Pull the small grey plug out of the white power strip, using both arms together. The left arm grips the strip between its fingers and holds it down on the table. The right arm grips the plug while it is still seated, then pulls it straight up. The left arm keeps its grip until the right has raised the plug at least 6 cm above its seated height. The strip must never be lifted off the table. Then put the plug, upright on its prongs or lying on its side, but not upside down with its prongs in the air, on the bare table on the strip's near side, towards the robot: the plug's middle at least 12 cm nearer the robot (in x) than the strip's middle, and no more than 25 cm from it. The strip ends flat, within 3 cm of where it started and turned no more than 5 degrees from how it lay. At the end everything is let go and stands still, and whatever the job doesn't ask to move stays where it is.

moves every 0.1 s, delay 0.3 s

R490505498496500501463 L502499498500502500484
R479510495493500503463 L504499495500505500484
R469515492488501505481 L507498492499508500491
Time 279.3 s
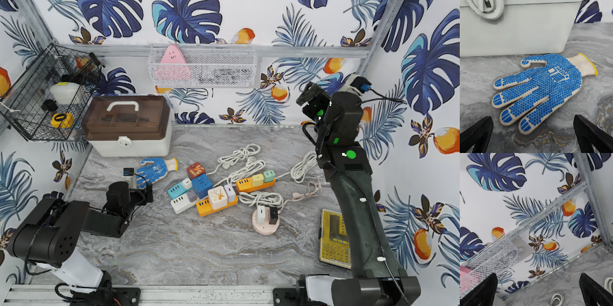C552 R560607385511510599582556485093 L410709373496547588600502503092

R464515490486502506500 L508496491500510500500
R466515488485504507500 L508492491501511501500
R481513490489506505500 L506492494501508501500
R482517490487506505500 L507494493500509501500
R479518490486507505500 L508495492500510501500
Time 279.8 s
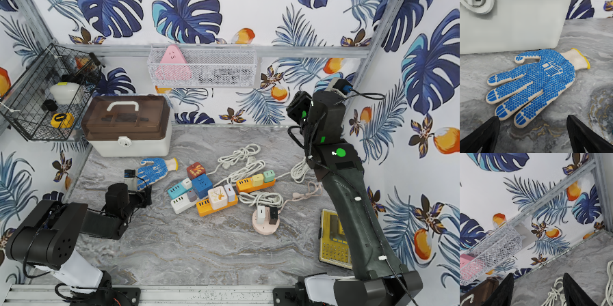C552 R550610384507519598581556483056 L412710371501548588600501498076

R469518488485505507500 L508495490500511501500
R478514490488505505500 L506496492500508501500
R482517488487506505500 L507496492500509501500
R479518488486507505500 L508496491500510501500
R469519486485506506500 L509496489500511501500
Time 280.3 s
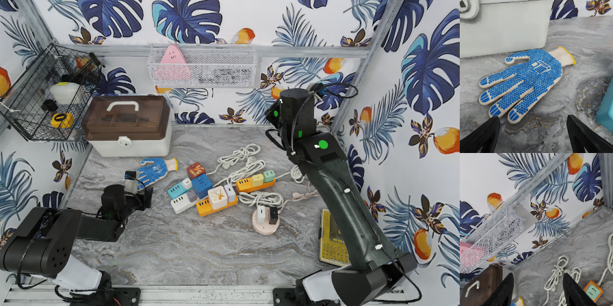C552 R534617380506536593577558473056 L415708369511548587599501487076

R478516489488505504500 L507496491501509500500
R482520488487506504500 L508497491500509500500
R481521487486506504500 L508497490500510500500
R472520486486505505500 L509496489500511501500
R479518488488504503500 L507495492501509501500
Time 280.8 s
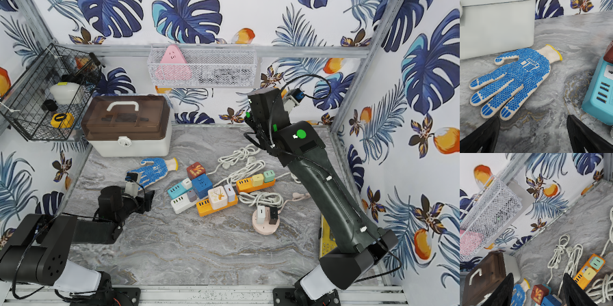C552 R522622378504550587573557464056 L417708366519549585598501478076

R481522487487505502500 L508497491500510501500
R480523487487506503500 L508498490500510501500
R471524485486505504500 L509498488500511500500
R479521488488504503500 L507498490501509500500
R481524487487504502500 L508498490500510500500
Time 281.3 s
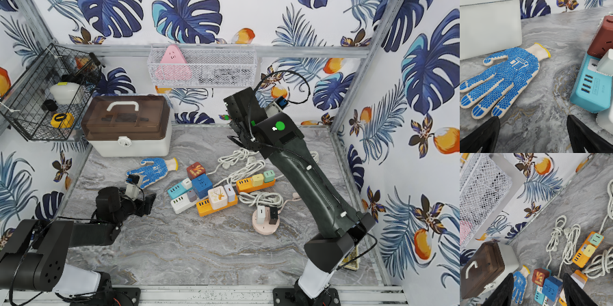C552 R511629374503564577569554452056 L420707363528549582595500467076

R480526486487504503500 L509498490500511500500
R472528485486503504500 L510497489501512500500
R478524487488502503500 L508496491501510500500
R479527487488502503500 L508497490501510500500
R479528486487502503500 L509497489501510500500
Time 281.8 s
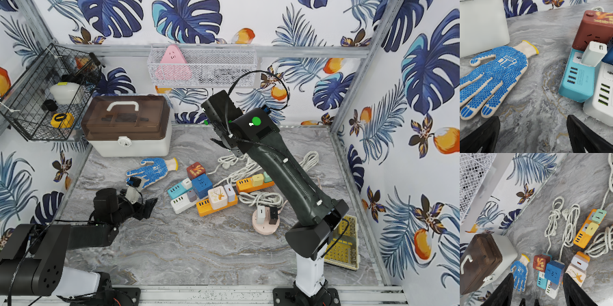C552 R500637372502574568565551443056 L423707360537550578591499458076

R472531486486502504500 L510498488500512500500
R477525489489502502500 L508498490500510500500
R479529488488502502500 L508498490500510500500
R480530486488502502500 L509497490501510500500
R475532486488502503500 L510496489501512500500
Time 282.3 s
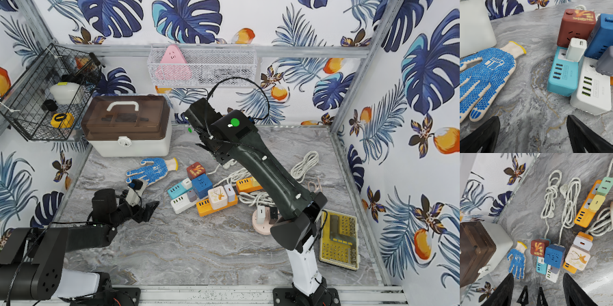C552 R491646369498581558562547437056 L425707358544550575586499449076

R480527488490502502500 L508496492502510500500
R479530489490502502500 L508496491501510500500
R479531490490502503500 L509495491502511500500
R475536489489502503500 L510496490501512500500
R480533491490501501500 L508494493502510499500
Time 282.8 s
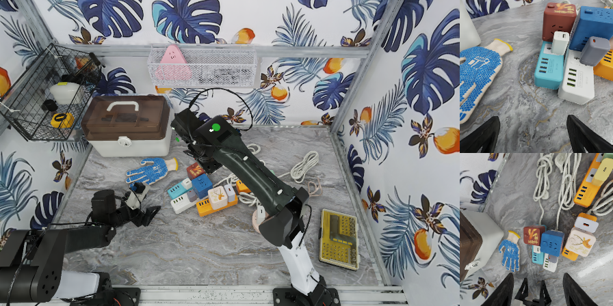C552 R480658366495588546560540430056 L428708354552552568580498440076

R480537491490501501500 L508494494502510499500
R480539491490502501500 L508493494503510499500
R477543490489502502500 L510493493502512499500
R481534491492501501500 L508493495502510499500
R482536491492501501500 L508493495502510499500
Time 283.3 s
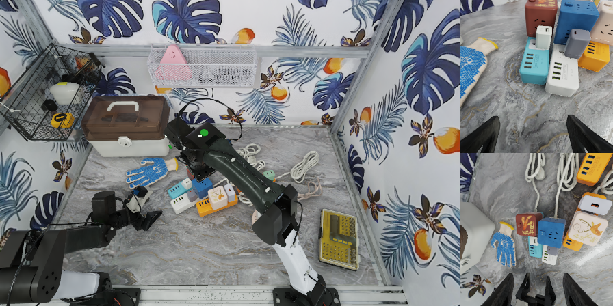C552 R473668363491592537557535426056 L431710350559552562574497432076

R484533491492501501500 L508494495502510499500
R484534492492501501500 L508495494502510499500
R486534492492501500500 L507495495502509499500
R489531492493501499500 L506495496501508499500
R491526492494501499500 L506495497501507499500
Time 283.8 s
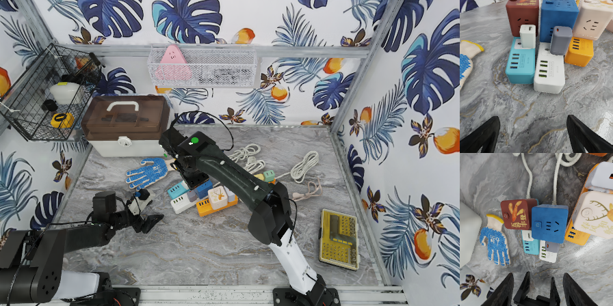C552 R466679361488595530555531423056 L433710348564552556567498425076

R493522493495501499500 L505495498501506498500
R495520493495501499500 L505496498501506498500
R496520493496501498500 L505496498501505498500
R497520493496501498500 L504496498501505498500
R497520493495501497500 L504495499501505498500
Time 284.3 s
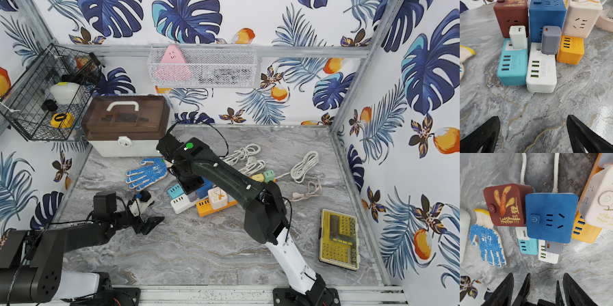C552 R461687361485596525554529421056 L435710346567552552562498421076

R497520493495501497500 L504496498500505498500
R499516493496500497500 L504496499500504498500
R499510494497500498500 L503495500500503498500
R501507494498500498500 L503495500501503498500
R502507493497500497500 L503495500501503498500
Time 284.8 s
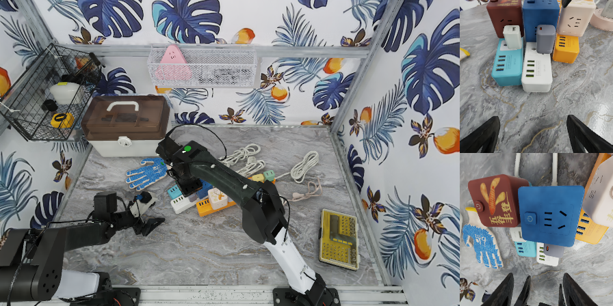C552 R460691360485596523554527420056 L435710345569552550559498420076

R503507493497500497500 L503495501501503498500
R503506493497500497500 L502495501501503498500
R503506493498500497500 L502495501501503498500
R503506493498501497500 L502494501501503498500
R503506494498501496500 L502494501
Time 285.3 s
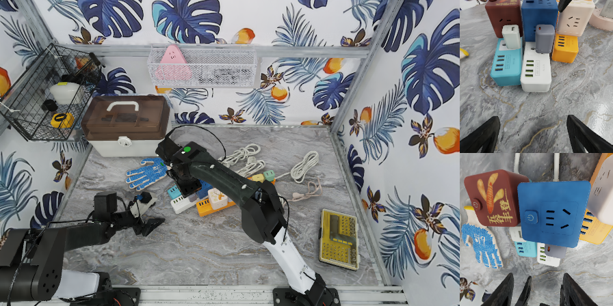C552 R459692360484596522554528420056 L435710345569552549559498419076

R503505494498501497500 L502494501
R503505494498500497500 L502494501
R503504495498500497500 L502494502
R504505494498500497500 L502494502
R503505494498500497500 L502494502
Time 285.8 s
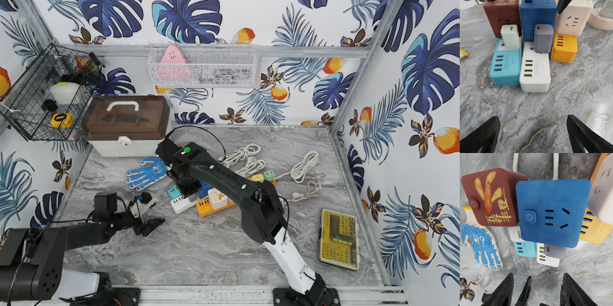C552 R459692360484596522554527420056 L436710345570552549558498419076

R503505494498500497500 L502494502
R504505494498500496500 L502495501
R504505494498500496500 L501496501
R504504494498500497500 L501498500
R503504495498500497500
R503504495498500497500
R504504494498500497500
R503504494498501497500
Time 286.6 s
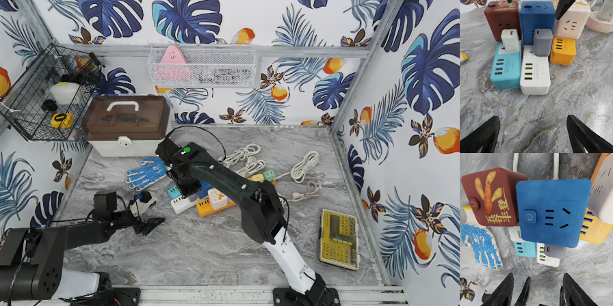C552 R459692360484596522554527420056 L436709345571551548557498418076

R503504494498500497500
R504505494498500497500
R503504494498500497500
R504505494498500497500
R507509494496500495500 L502504499501500498500
R510513494494500494500 L504508499503500495500
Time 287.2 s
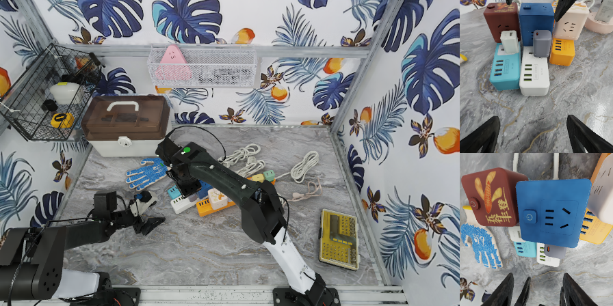C552 R459692360484596522554527420056 L436709345572551548557498418076

R513520495492500493500 L512512502505500493500
R515526496490501492500 L519514503507500491500
R513523496492500492500 L517505505508499493500
R512521497493500493500 L517495511509499494500
R510517498494500494500 L515487516510498496500
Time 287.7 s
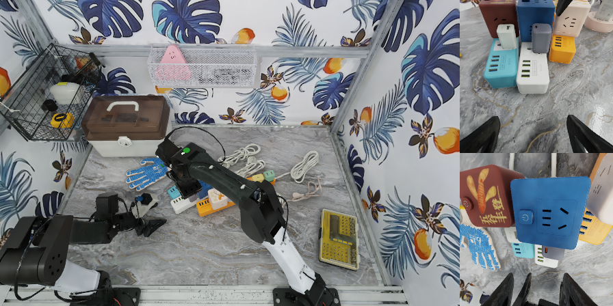C552 R459694359485597520554525420056 L437714345574548547556495418076

R508515498494499495500 L515493515506498498500
R508516498494499494500 L512496514504497499500
R509515497495499494500 L508496515504496500500
R509513497495500495500 L506497513503496500500
R509511496496500495500 L506499511502496500500
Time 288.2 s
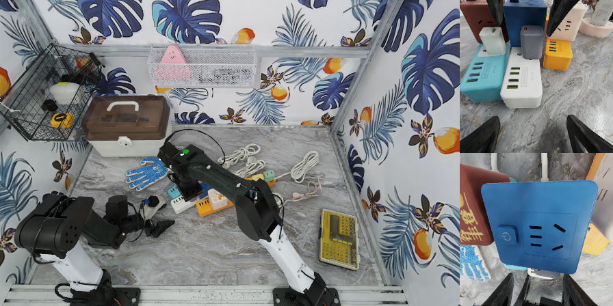C552 R460700360488598515554519418056 L444716347578542547554495416076

R509513497496500495500 L507500510502496500500
R509515497495500494500 L507500509501496501500
R509515497495500494500 L505499508501496501500
R509512497496500495500 L501498508502496501500
R509507497496500495500 L499499506501496500500
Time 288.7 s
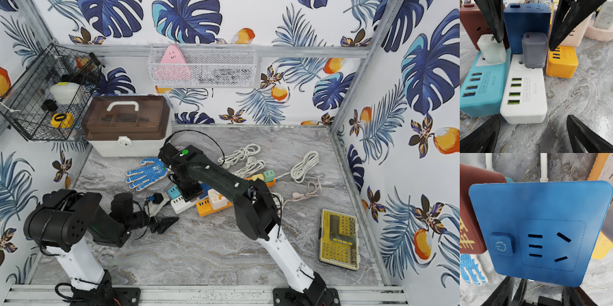C552 R460702360489599513555517418056 L448716350578541548554496416076

R509504497497500496500 L499499504501496500500
R509504497497500496500 L499499504501496500500
R509505497497500496500 L499499504501496501500
R509505497497500496500 L499499503501497501500
R509505497497500496500 L499499503501497501500
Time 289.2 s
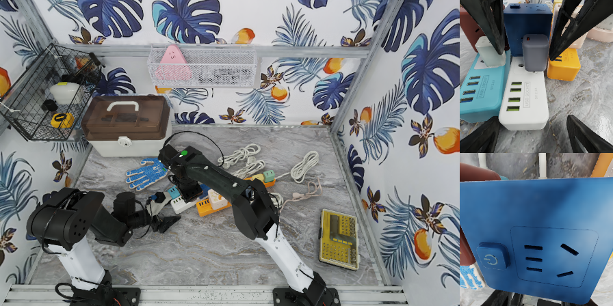C552 R460705360490599512555515418056 L449716351578540548554497416076

R509505497497500496500 L499499503501497501500
R510506497497500496500 L499499503501497501500
R509505497497500496500 L499499503501497501500
R507505497497499496500 L499499503501497501500
R505505496498499497500 L499499503501497501500
R504504497498499497500 L500499502
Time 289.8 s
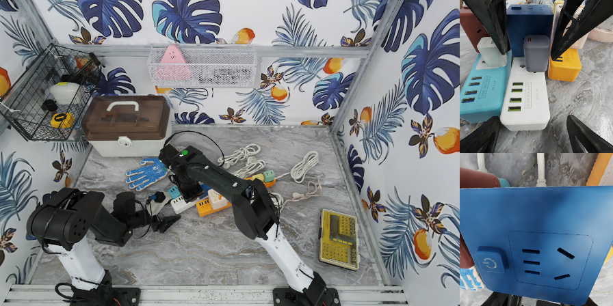C552 R461705360491599512555515418056 L449716351577540549555497416076

R503503497
R503503497
R503503498
R503503498
R502503498
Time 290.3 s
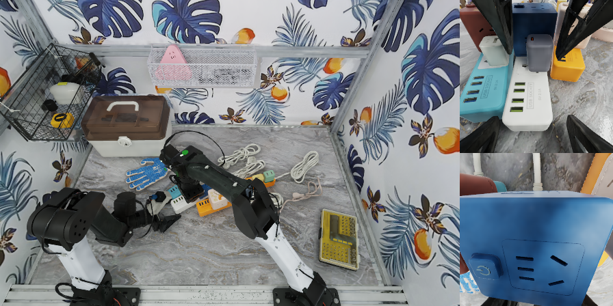C552 R462705360492599511555513418056 L448716352576541550556498417076

R502503498
R502503498
R502503498
R502502498
R502502498
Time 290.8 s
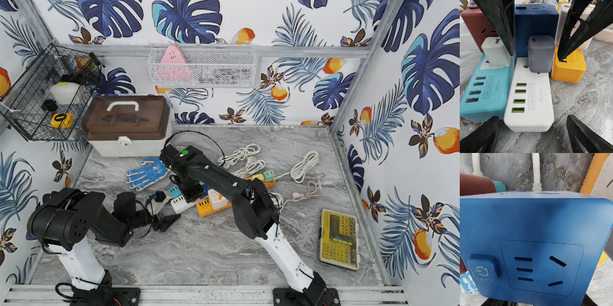C552 R462705360493599510555513418056 L448716352576541551557498418076

R502501499
R502501499
R502501499 L501499498500500500476
R502501499 L502498497500500500476
R502501499 L502498498500500500487
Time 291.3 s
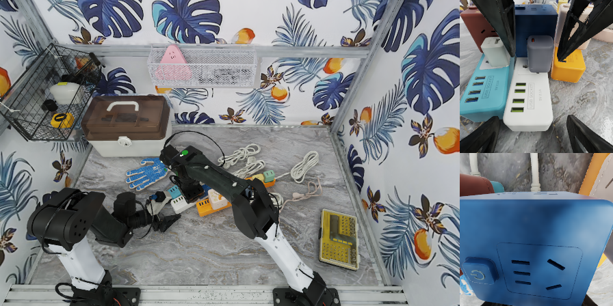C552 R462706359493599510555512418056 L448716352576541551557498418076

R501501499 L502499500
L505499504
L508499506
L508499506
L508499508
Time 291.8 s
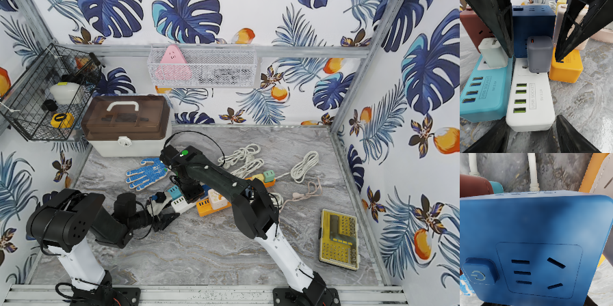C552 R462706359493599510556512418056 L449715351576541551557498418053

L507500510
L507501511
L505502510
L504503509
L505503510
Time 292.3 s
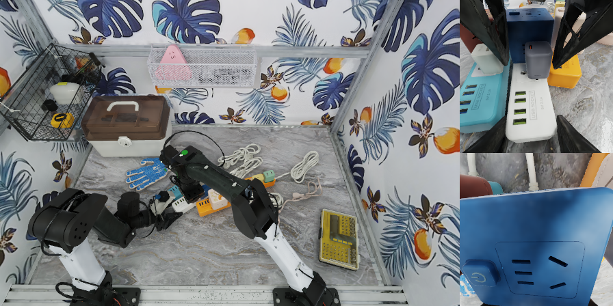C552 R462706359494599509556511418056 L452715352576541551556498417053

L505503509
L503503508
L500504506
L500504505
L500504505
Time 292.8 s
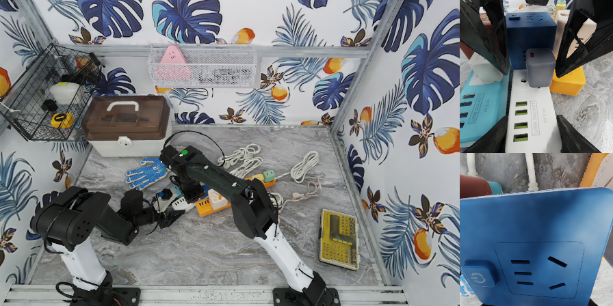C552 R462706359494599509556511418056 L454714354576540551556499417053

L500503505
L500503505
L500503505
L500503505
L500503505
L500503504
L500503503
L499502502
hold
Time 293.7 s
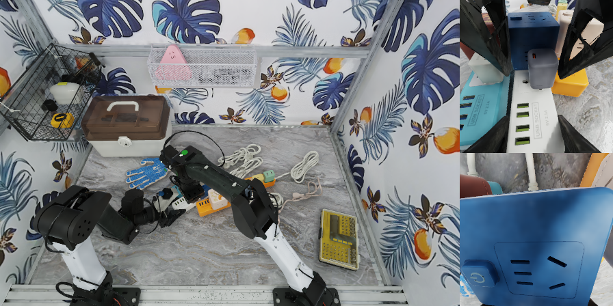C552 R462706359494599509556511418056 L454715354576540551556498417053

hold
hold
L498500502500500500460
L496500505500500500460
L497500504500500500460
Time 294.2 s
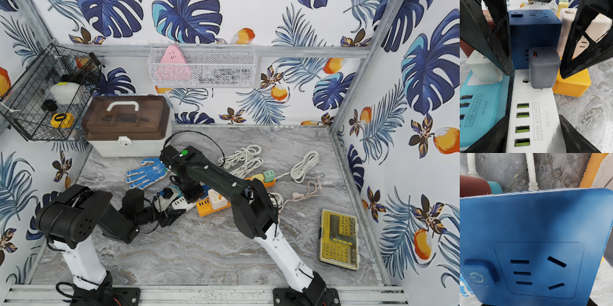C552 R462706359494599509556511418056 L454715355576541551556498417053

L497500502500500500460
L495511496495500502460
L492521490490499503490
L492521490490499504490
L490528486487498505490
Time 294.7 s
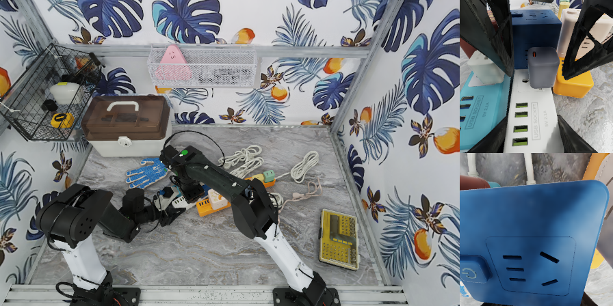C552 R462706359494599509556511418056 L454715356576541551556498417049

L489534482484497506490
L487538479481497507490
L487541477480496507490
L487541477480497507490
L486544475479496508490
L485546473478496509490
L484548471476496509490
L483551469475496509490
L483553468474495510490
L482554467473495510490
L482554467473495510490
L482554467473495510490
L482554467473495510490
L482554467473495510490
L482554467473495510490
L482554467473495510490
L482554467473495510490
L482554467473495510490
R503500500500498500490 L482554467473495510490
R506500501500496500490 L482554467473495510490
R508500501500495500494 L482554467473495510490
R507499501500497501500 L482554467473495510490
R504493502 L482554467473495510490
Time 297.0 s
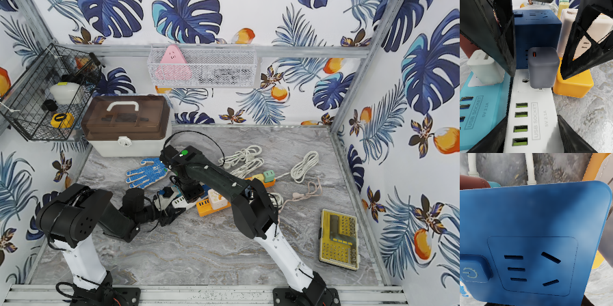C552 R462706359494599509557511418049 L454715356576541551556498417049

R502489502502499503500 L482554467473495510490
R503488501 L482554467473495510490
R503488501 L482554467473495510490
R503488501 L482554467473495510490
R503488501 L482554467473495510490
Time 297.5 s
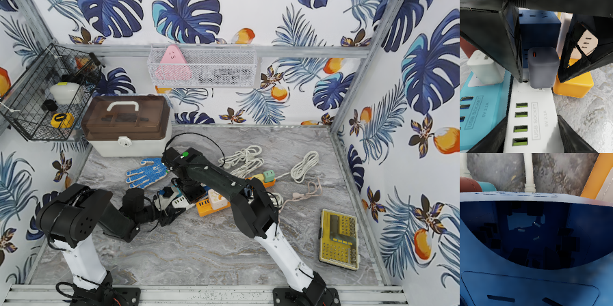C552 R464709359495600508560509420046 L454715356576541551556498417049

R503488501 L482554467473495510490
R503488501 L482554467473495510490
R503488501 L482554467473495510490
R503488501 L482554467473495510490
R502488501 L482554467473495510490
R501489502 L482554467473495510490
R501492501 L482554467473495510490
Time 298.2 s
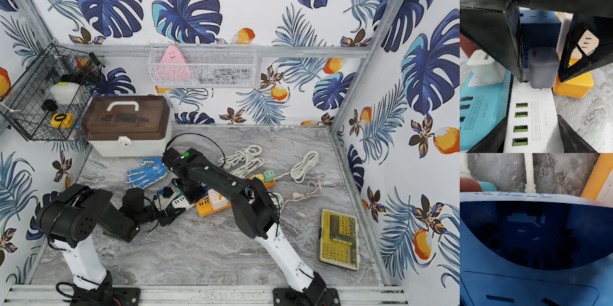C552 R464709359495600508560510421046 L454715356576541551556498417049

R501492501 L482554467473495510490
R501492501 L482554467473495510490
R501492501 L482554467473495510490
R501492501 L482554467473495510490
R501492501 L482554467473495510490
R501493501 L482554467473495510490
R501492501 L482554467473495510490
R501493501 L482554467473495510490
R501494500 L482554467473495510490
R500494500 L482554467473495510490
R500495500 L482554467473495510490
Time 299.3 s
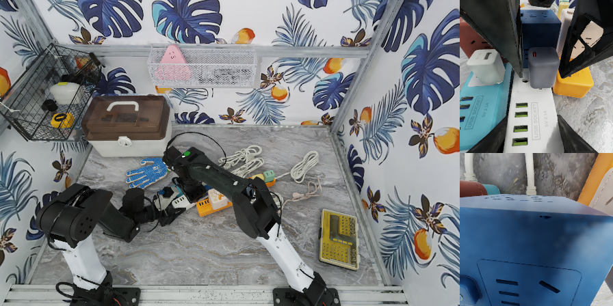C552 R464708359494599509560511421046 L454715356576541551556498417049

R499496500500501501460 L482554467473495510490
R498497499500501501460 L482554467473495510490
R499497499500501500469 L482554467473495510490
R499497499500501500469 L482554467473495510490
R498494500500501501469 L482554467473495510490
R498491500 L482554467473495510490
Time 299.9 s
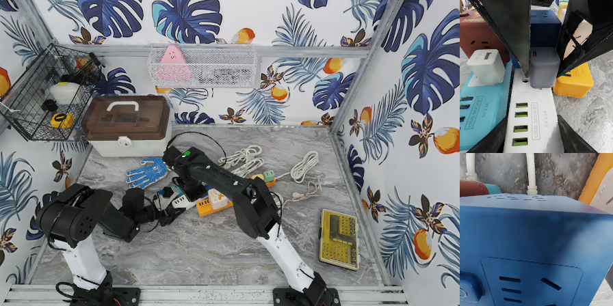C552 R464707359494599509560511421032 L454715356576541551556498417049

R498489500501501502490 L482554467473495510490
R497487501502501502490 L482554467473495510490
R497484501502501503490 L482554467473495510490
R496483502503501503490 L482554467473495510490
R496480502503501504490 L482554467473495510490
R495477503504501504490 L482554467473495510490
R495476503504501505490 L482554467473495510490
R495473503504501505490 L482554467473495510490
R494470504505501506490 L482554467473495510490
R494469504505501506490 L482554467473495510490
R494466504506501507490 L482554467473495510490
R493463505506501507490 L482554467473495510490
R493462505506501507490 L482554467473495510490
R493459505507501508490 L482554467473495510490
R492456506508501508490 L482554467473495510490
R492455506508501509490 L482554467473495510490
R491452506508501509490 L482554467473495510490
R491449507509501510490 L482554467473495510490
R491448507509501510490 L482554467473495510490
R490446507510501511490 L482554467473495511490
R490443508510501511490 L482554467473495511490
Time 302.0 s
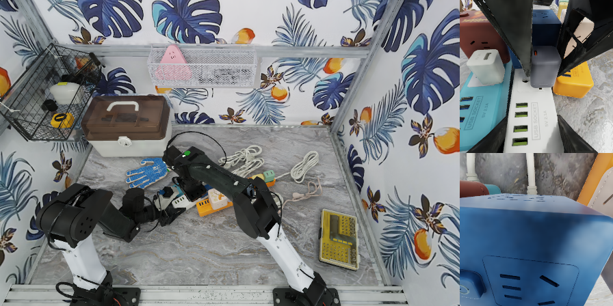C552 R464707359494599509560511421031 L454715356576540550556498417049

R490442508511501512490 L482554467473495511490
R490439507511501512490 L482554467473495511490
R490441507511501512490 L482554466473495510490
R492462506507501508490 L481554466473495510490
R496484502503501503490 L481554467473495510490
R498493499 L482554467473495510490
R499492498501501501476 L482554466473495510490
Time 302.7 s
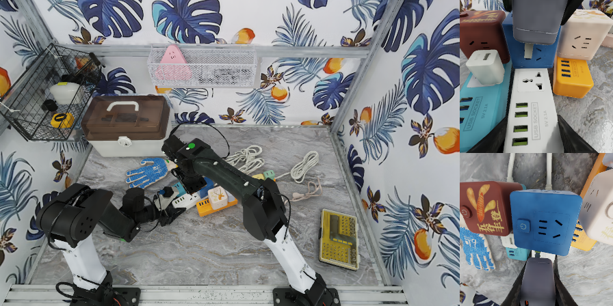C552 R463691361484597517558523422031 L454715356576540550556498417049

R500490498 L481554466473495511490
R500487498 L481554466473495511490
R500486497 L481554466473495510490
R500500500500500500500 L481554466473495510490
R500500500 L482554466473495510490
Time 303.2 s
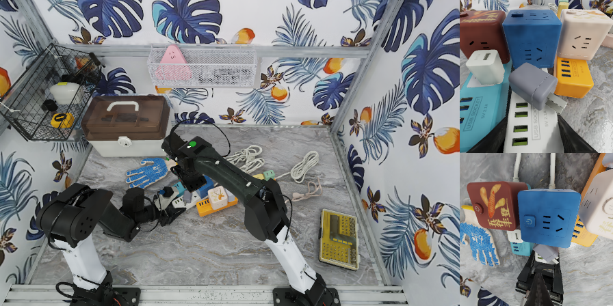C552 R463690361483597518558524422000 L454715356576540550556498417049

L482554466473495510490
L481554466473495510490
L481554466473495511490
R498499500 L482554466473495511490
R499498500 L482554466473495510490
